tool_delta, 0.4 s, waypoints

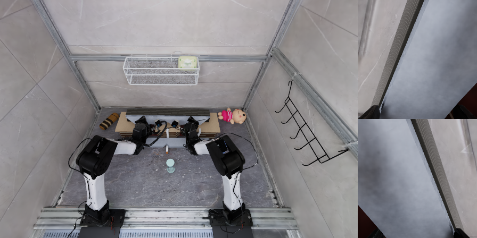R 70 771 634, 0 25 97, 40 -89 23, 70. L -206 771 637, 0 26 97, 39 89 -24, 71. Camera 888, 0 76 65, 100 0 0

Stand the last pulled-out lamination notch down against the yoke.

R502504499499500501520 L502497499501500499518
